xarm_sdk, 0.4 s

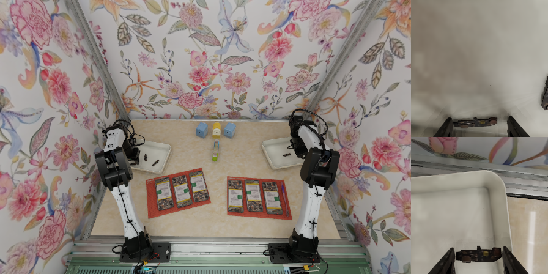R 455 -462 65, -3 -47 -88, -99 -10 9, 46. L 424 464 16, -7 -2 -100, 3 -100 2, 58. Camera -113 67 913, 63 -1 -78, 0 -100 1
right.set_servo_cartesian([455.5, -461.6, 64.9, 174.4, -27.9, -81.8])
right.set_gripper_position(425)
left.set_servo_cartesian([424.2, 463.7, 16.2, 179.1, 4.0, 1.9])
left.set_gripper_position(532)

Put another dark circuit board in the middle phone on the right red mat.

right.set_servo_cartesian([443.2, -414.3, 109.0, 178.7, -29.0, -67.9])
right.set_gripper_position(365)
left.set_servo_cartesian([420.5, 470.6, 22.0, 179.5, 1.0, 1.9])
left.set_gripper_position(526)
